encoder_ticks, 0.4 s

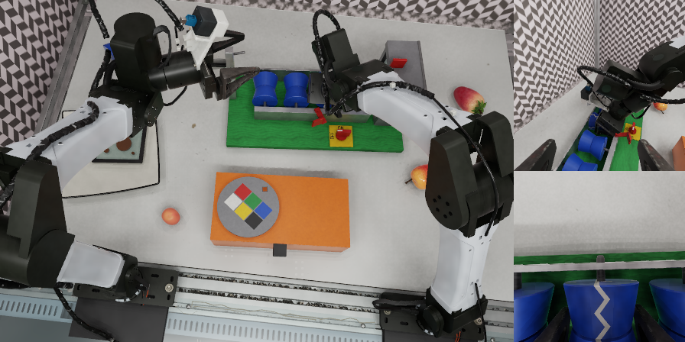R joints 30 126 93 -30 13 23, 470 -75 51, 50 3 -87, 6 -100 0, 57. L joints -9 90 51 26 54 10, 392 104 260, 44 -89 -11, -90 -44 0, 70. Camera -11 50 799, 33 2 -94, 10 -99 1
2394,3478,3108,1703,2200,2310,57,1945,3067,2633,2345,2659,2161,70

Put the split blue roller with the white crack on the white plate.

2382,3526,3249,1505,2158,2306,16,1945,3067,2633,2345,2659,2161,70
